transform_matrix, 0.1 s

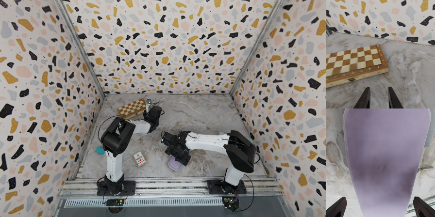R 151 -34 49, 1 2 -100, -56 -83 -2, 94. L 477 151 117, 89 28 -37, 30 -96 0, 25. Camera -145 62 870, 64 -2 -77, -1 -100 1
right matrix: 0.828 -0.560 0.008 0.151 -0.560 -0.828 0.023 -0.034 -0.006 -0.023 -1.000 0.049; gripper: 0.094
left matrix: 0.353 0.295 0.888 0.477 0.108 -0.955 0.275 0.151 0.929 -0.002 -0.369 0.117; gripper: 0.025

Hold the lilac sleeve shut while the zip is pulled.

right matrix: 0.832 -0.555 -0.012 0.148 -0.555 -0.832 -0.002 -0.038 -0.009 0.008 -1.000 0.039
left matrix: 0.354 0.295 0.888 0.477 0.109 -0.955 0.274 0.151 0.929 -0.001 -0.370 0.117
